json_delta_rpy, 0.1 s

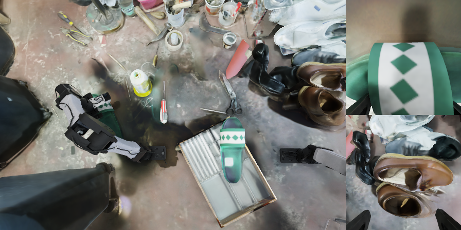R 281 -421 314, 47 1 -88, 2 -100 0, 92. L 219 639 50, -2 -1 -100, -85 -53 2, 91. Camera 71 157 1011, 12 9 -99, 1 -100 -9

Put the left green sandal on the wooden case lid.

{"left": {"grip": 1.00}}
